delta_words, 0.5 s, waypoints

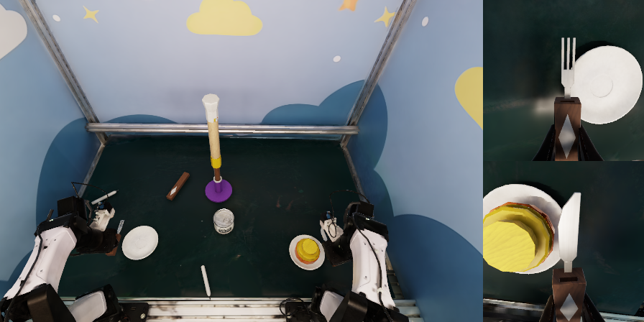R 309 799 281, 0 99 11, 96 -3 28, 24. L -401 808 316, 11 96 25, 99 -11 -1, 23. Camera 885, 2 77 64, 100 -2 0

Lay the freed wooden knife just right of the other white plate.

R right 28 down 36 away 11 tipnear 10 cw 14 close 11 L left 30 down 38 away 1 tipaway 1 ccw 1 tipleft 6 close 11
